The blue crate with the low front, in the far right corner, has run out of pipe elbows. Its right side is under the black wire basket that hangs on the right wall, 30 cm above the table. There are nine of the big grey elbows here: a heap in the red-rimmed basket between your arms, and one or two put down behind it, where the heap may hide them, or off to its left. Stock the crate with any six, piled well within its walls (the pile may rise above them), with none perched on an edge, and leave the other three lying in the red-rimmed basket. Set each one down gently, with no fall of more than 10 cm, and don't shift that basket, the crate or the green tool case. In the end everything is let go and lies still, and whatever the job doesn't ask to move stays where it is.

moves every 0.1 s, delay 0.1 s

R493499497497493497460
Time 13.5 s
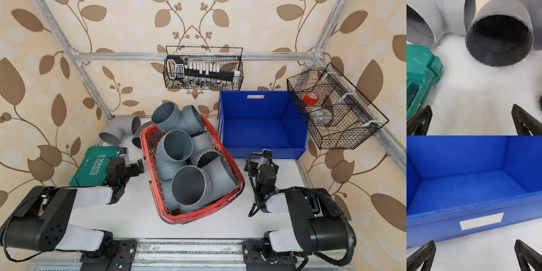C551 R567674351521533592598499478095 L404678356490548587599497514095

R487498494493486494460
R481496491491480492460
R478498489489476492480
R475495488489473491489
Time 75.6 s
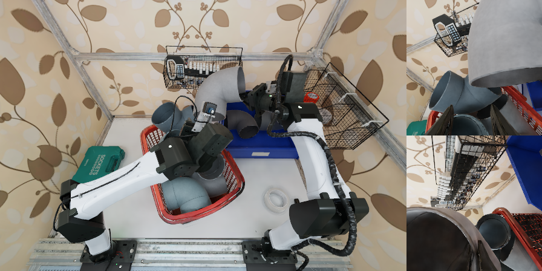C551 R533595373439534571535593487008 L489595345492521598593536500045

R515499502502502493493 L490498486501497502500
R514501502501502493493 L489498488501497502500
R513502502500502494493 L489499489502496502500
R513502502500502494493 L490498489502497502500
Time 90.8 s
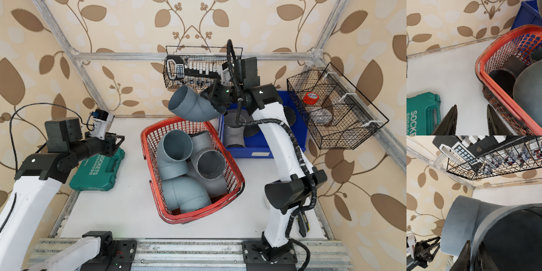C551 R498594373427542554564569532011 L416617348528553580595497468036

R501498499
R501498499
R501498499
R500499499
R500499499
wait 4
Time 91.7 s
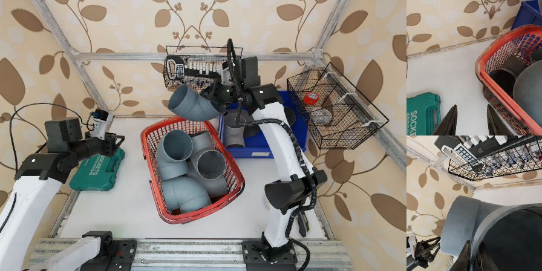C551 R498593373427542554564569533011 L416617348528553580595497468036

hold
R512504497503498493491
R523507494507496486491
R533509491510494480491
R538509489511492476491
R540504485513490475491
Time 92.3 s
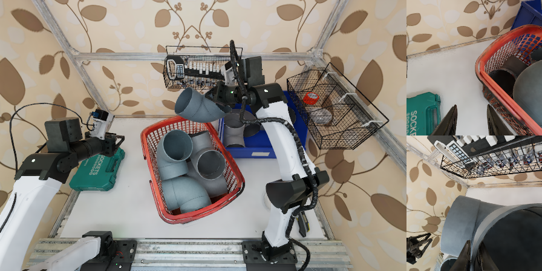C551 R504595373431547554570560537011 L416617348528553580595497468036

R540500484515489474491
R540506486514489473491
R541511485512489473491
R541512485511488472491
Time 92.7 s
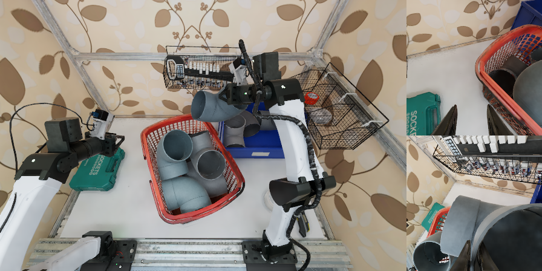C551 R517594371438554556578537550011 L416617348528553580595497468036

R541511484511487472491
R540509484510487472491
R538514486509486472491
R538520488506486471491
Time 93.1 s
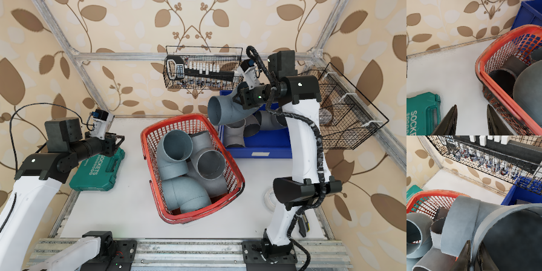C551 R530595368447561558579511561011 L416617348528553580595497468036

R538526492504486470491
R538528494502487470491
R537530496501487470491
R535533497499486470491
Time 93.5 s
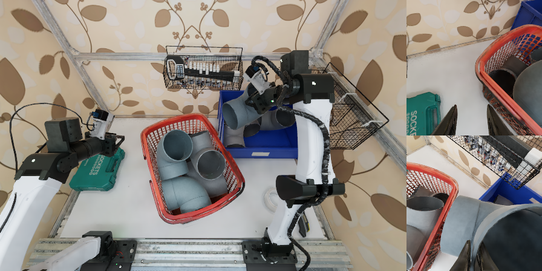C551 R542597366458569559572486568011 L416617348528553580595497468036

R533533497499486470491
R531531499498486470491
R530530499498486470491
R530530501497487470491
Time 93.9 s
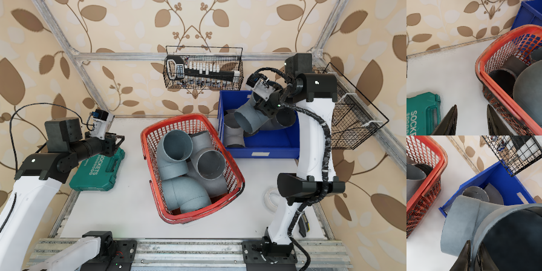C551 R551602367470577557557466575011 L416617348528553580595497468036

R530531504497487470491
R530535507495488469491
R530536510495488469491
R530537515495488469491
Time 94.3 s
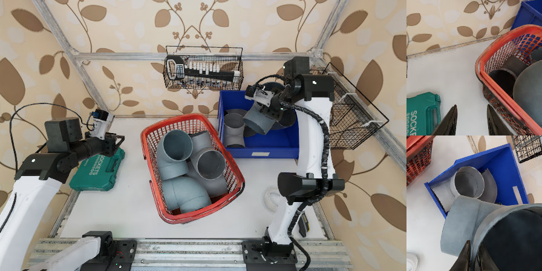C551 R558608368485583554537454581011 L416617348528553580595497468036

R530540518495489469491
R530543520494490470491
R530547520493490470491
R529545518493491471491
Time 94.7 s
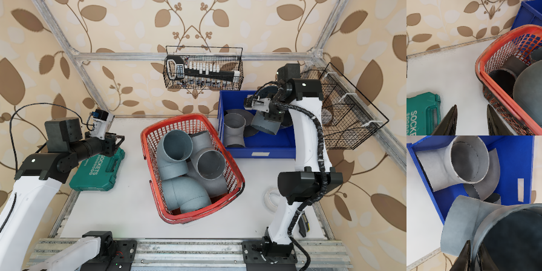C551 R565618373501586550516450585011 L416617348528553580595497468036

R528546518493492472491
R526547516493492474491
R524548514492493475491
R522550512491493476491
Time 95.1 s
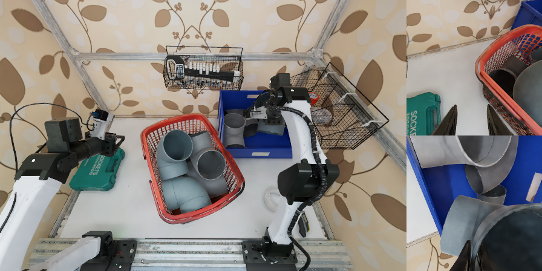C551 R571630378515587546499453588011 L416617348528553580595497468036

R521549510491494476491
R518551505490494478491
R515549501490495481491
R512538498491496485491
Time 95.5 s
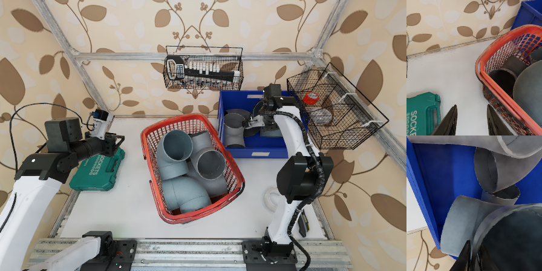C551 R575643381526587542485461591011 L416617348528553580595497468036

R512533497492498487491
R514531497493499488491
R514532495492500489491
R514529493492500489491
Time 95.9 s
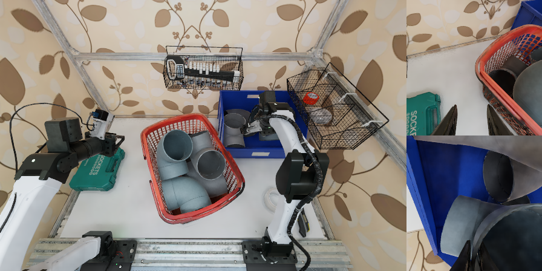C551 R575651381529587540479465591011 L416617348528553580595497468036

R513526493493501490491
R511523492494501491491
R510522493494501492491
R509522493494501493491
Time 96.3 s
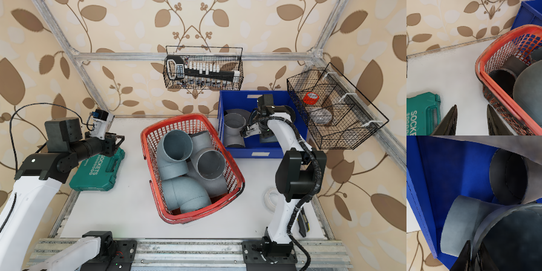C551 R576655381531587538477468592011 L416617348528553580595497468036

R508522494494500494491
R507524494494500494491
R507523495494500494491
R506522495494500495491
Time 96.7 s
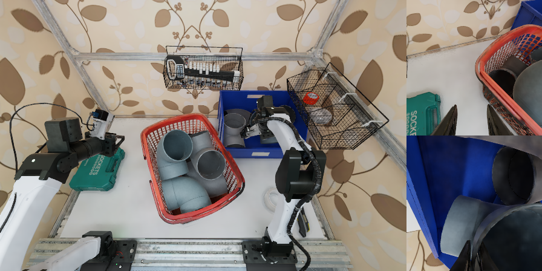C551 R576656381533587538478468592011 L416617348528553580595497468036

R505521495494499495531
R505520495494499495531
R505521493493500496523
R504525486490500496500
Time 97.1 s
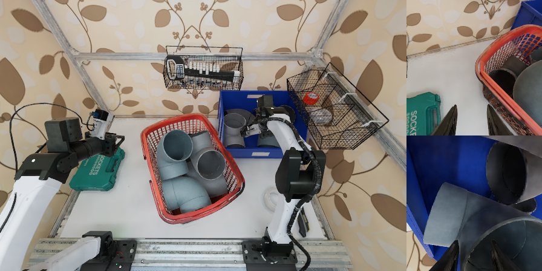C551 R577655384534584542477464591039 L416617348528553580595497468036

R503527483488500497500
R502523484489500498500
R501514487492500499500
R500506490495500499500
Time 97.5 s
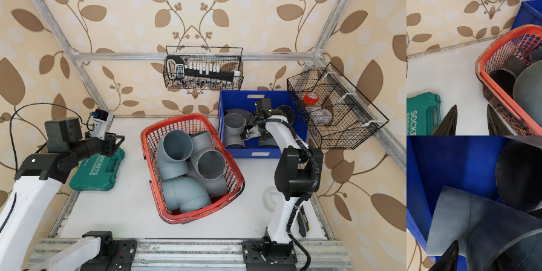C551 R578660383536585537476470592040 L416617348528553580595497468036

R499504490495500500500
R499504491496500500500
R499504492496500500500
R499504493497500500500
R499503493497500500500
R499503493497500501500
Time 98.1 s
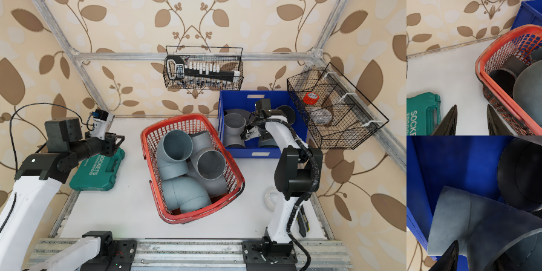C551 R578660382537585537476471592040 L416617348528553580595497468036

R499503493497500501500
R499503493497500501500
R499503494497500501500
R499503495
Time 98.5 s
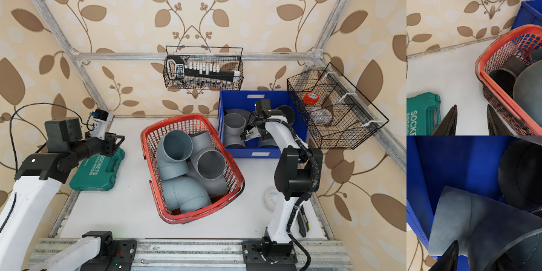C551 R578660381537586536476472593040 L416617348528553580595497468036

R500502498
hold
hold
hold
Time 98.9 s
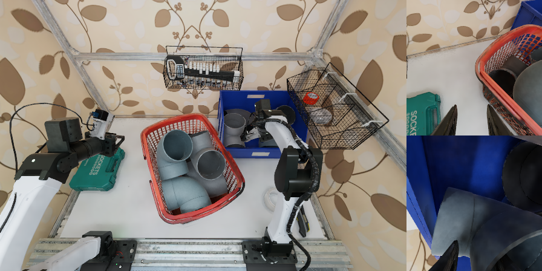C551 R578661380537586534476473593040 L416617348528553580595497468036

R498491491497500500500
R497482482493500500500
R489466475493503504500
R482450476498506508500
R468438479505511513500
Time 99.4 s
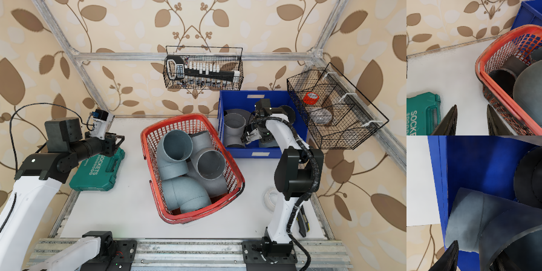C551 R577658375536590525477482596040 L416617348528553580595497468036

R457432480510514517500
R451430476513517520500
R452429479517519521500
R454431485519521522500
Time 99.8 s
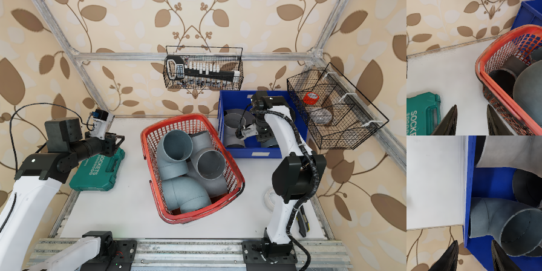C551 R565645365526595519490483598040 L416617348528553580595497468036

R455434490520522522500
R454437498521522523500
R453441501522521523500
R454445504522520524500
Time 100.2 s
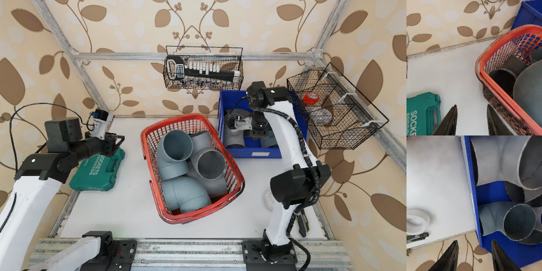C551 R552630358514596523512475596040 L416617348528553580595497468036

R455450503520520525500
R456453501519520527500
R455454499518519528500
R454455498518519528500
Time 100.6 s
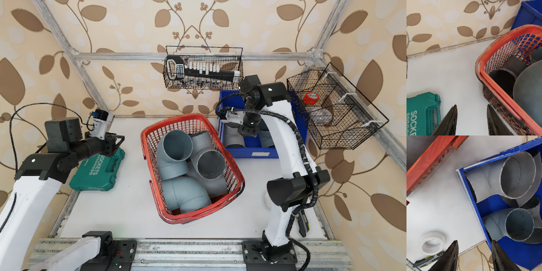C551 R540623355501595530533471590040 L416617348528553580595497468036

R453457500518520529500
R451461504518521530500
R450462509518522531500
R448461512518522531500
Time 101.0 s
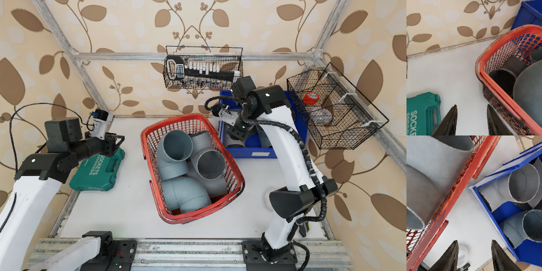C551 R528619347490594533553477582040 L416617348528553580595497468036

R446460514519522532500
R445460514519523532500
R445459513518523533500
R445457515518524534500
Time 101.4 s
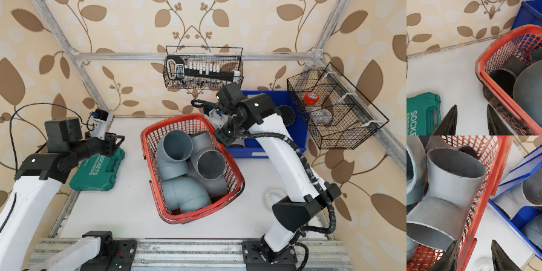C551 R515619343480591537570487570040 L416617348528553580595497468036

R446455516518524534500
R446455515517524534500
R445453514517523535500
R445452512516523536500
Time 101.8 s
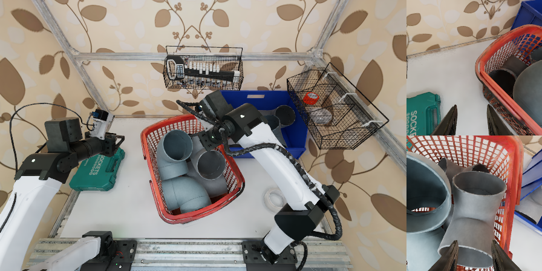C551 R501620339472586542583499556040 L416617348528553580595497468036

R446451511515523537500
R447450508514522537500
R448450506513520537500
R461450510514516532500
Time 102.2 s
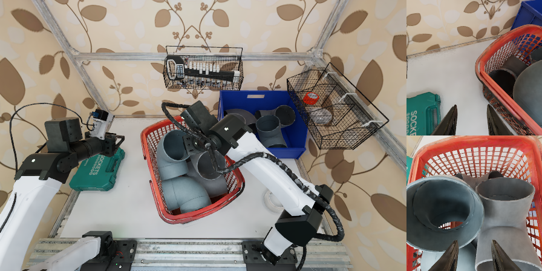C551 R487620335466581548590514541040 L416617348528553580595497468036

R464450509513514530500
R467451508513512529500
R465452505512511528500
R471454507512508525500
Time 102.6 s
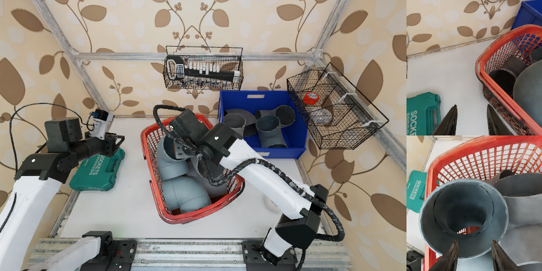C551 R479621332461577551591525532040 L416617348528553580595497468036

R473453510512508524500
R475456512512507522500
R474458511512506521500
R474459511512505520500
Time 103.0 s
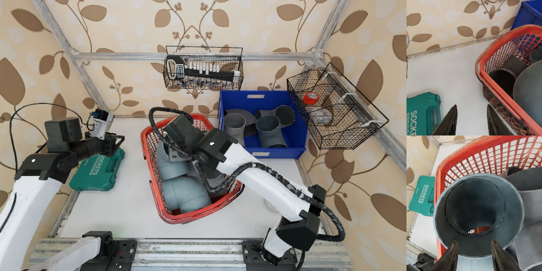C551 R475620330459575552591531528040 L416617348528553580595497468036

R475460511512505519500
R475461512511505519500
R475463512511505519500
R475465513511505518500
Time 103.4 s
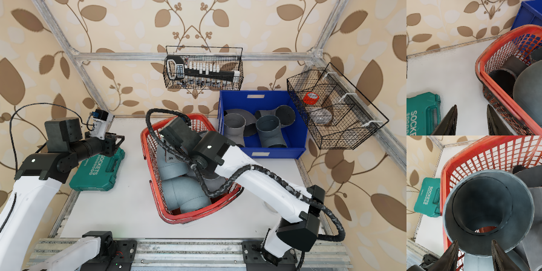C551 R472620329457573553590534526040 L416617348528553580595497468036

R477465513511504517500
R479464514511504517500
R481464515511504516500
R481464515511504516500
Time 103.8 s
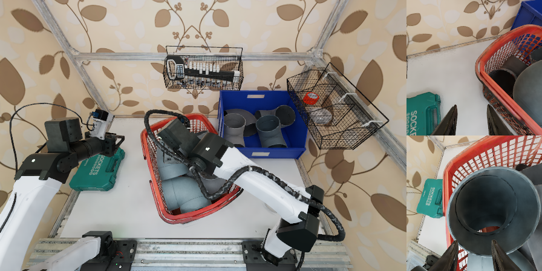C551 R471620328456572553590536525040 L416617348528553580595497468036

R481463515511503516500
R481463515511503515500
R482465514511502515500
R484467512509502514500
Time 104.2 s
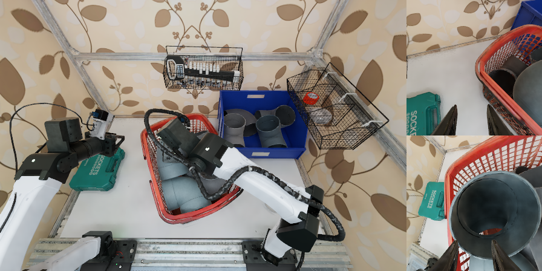C551 R470619329456570556589538524040 L416617348528553580595497468036

R486472510508501512500
R489476508506501510500
R491482506505500507500
R494489503503500505500
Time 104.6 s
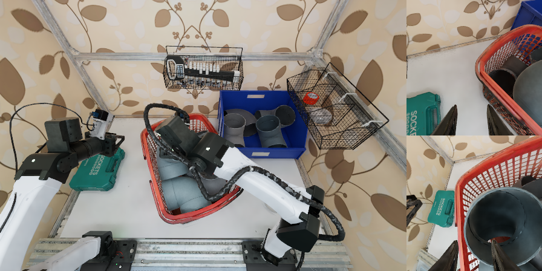C551 R468614332451563560587543525040 L416617348528553580595497468036

R496495501502499503500
R498499500
hold
R501504499
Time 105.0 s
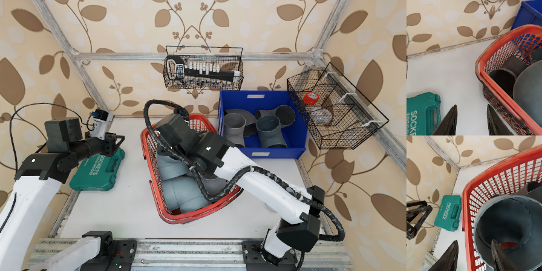C551 R466611333449559562585546526040 L416617348528553580595497468036

R502504498
R502505498
R502503498
R501501498
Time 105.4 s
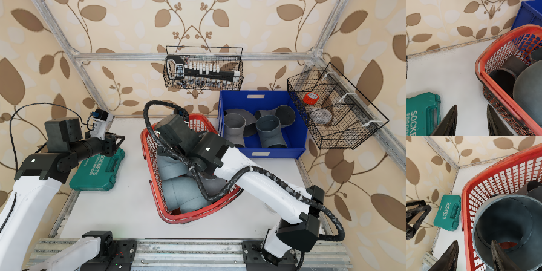C551 R466612333449560562585546526040 L416617348528553580595497468036

R501499499
R501498499
R501498499
R493504507501501500500
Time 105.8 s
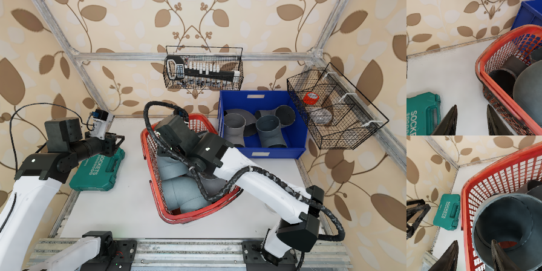C551 R466612332449560562585546526040 L416617348528553580595497468036

R484510515503502501500
R481517518503502501500
R479526520502503499500
R483529519501502497500
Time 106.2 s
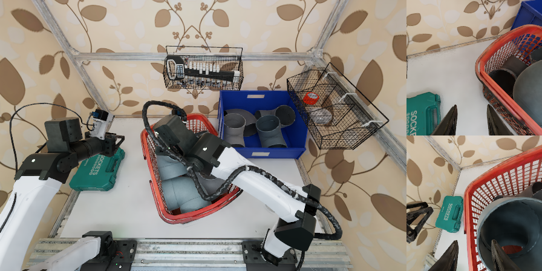C551 R463613334448558562584547527040 L416617348528553580595497468036

R486525518501502497500
R492517514501502498500
R495511511
R497509509501502498460
